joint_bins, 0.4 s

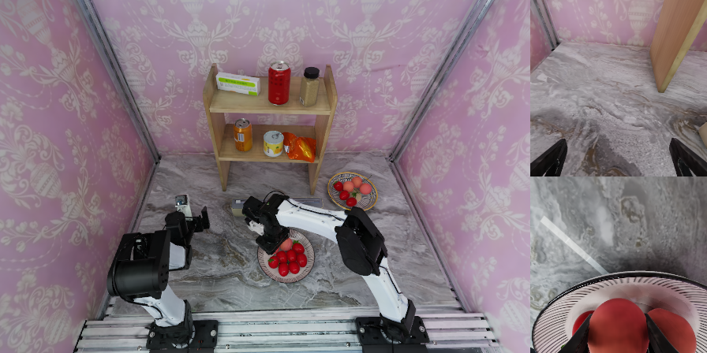R joints 54 128 103 -66 0 6, 252 38 47, -1 -1 -100, 74 -67 -1, 44. L joints 6 94 20 53 4 -2, 385 333 81, 93 3 -36, 5 -100 5, 94. Camera -135 73 885, 65 -1 -76, -2 -100 0

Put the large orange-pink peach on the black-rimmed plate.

128 127 128 128 128 128 105 128 128 128 128 128 128 255
